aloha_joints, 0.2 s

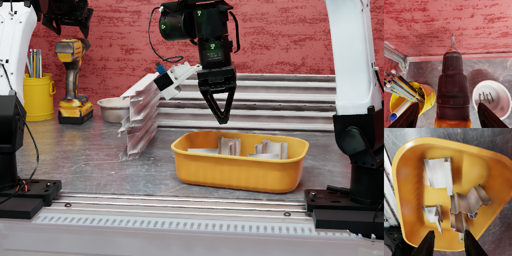R joints 59 99 80 -77 3 -32, 156 -63 122, 0 -14 -99, 100 2 0, 33. L joints 5 130 135 -51 0 7, 594 353 235, 69 5 -72, -1 -100 -8, 67. Camera -870 -114 351, 96 10 -24, 10 -99 0
[0.090, 2.270, 2.352, -0.883, 0.007, 0.117, 0.74, 1.038, 1.736, 1.404, -1.344, 0.060, -0.551, 0.36]

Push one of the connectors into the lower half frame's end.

[0.089, 2.244, 2.394, -1.077, 0.015, 0.119, 0.75, 1.117, 1.923, 1.556, -1.404, 0.114, -0.513, 0.35]
